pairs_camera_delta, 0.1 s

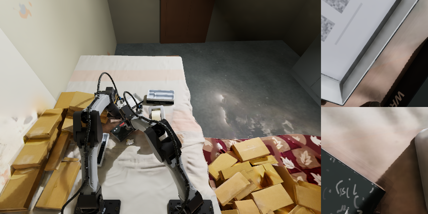R -118 109 986, 13 14 98, 99 4 -14, 0. L -243 80 1008, 27 55 79, 95 -3 -30, 0. Camera 849, 1 -63 -78

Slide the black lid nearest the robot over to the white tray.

R: position x=-2 y=+0 z=-2 rotation rx=-0.2 ry=-0.2 rz=+0.2 | L: position x=-1 y=-4 z=-3 rotation rx=+0.7 ry=-0.2 rz=+0.2
